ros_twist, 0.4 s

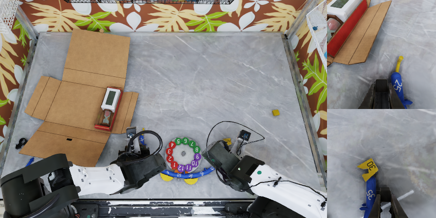R 187 -242 27, 48 -24 -84, -44 -90 0, 15. L 239 95 20, 80 8 -60, 9 -100 0, 15. Camera -4 -2 854, 41 -1 -91, -1 -100 0

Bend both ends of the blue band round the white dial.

right_twist: {linear: {x: 0.046, y: 0.037, z: 0.000}, angular: {x: 0.00, y: -0.03, z: 0.51}}
right_gripper: {position: 0.000}
left_twist: {linear: {x: 0.033, y: -0.055, z: 0.002}, angular: {x: 0.00, y: 0.00, z: -0.65}}
left_gripper: {position: 0.000}
